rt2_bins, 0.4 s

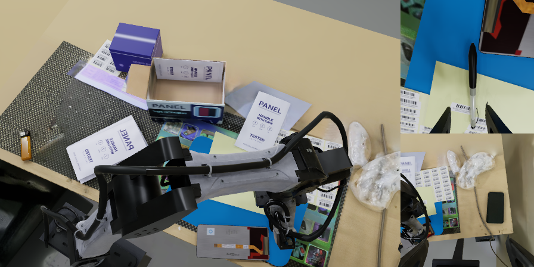R 273 -271 307, 47 1 -88, 2 -100 0, 92. L 293 -64 40, 2 -1 -100, -54 84 -2, 37. Camera 69 -6 780, 35 20 -92, 50 -87 0

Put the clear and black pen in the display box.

0 128 128 128 128 128 128 0 128 128 120 128 129 128 155
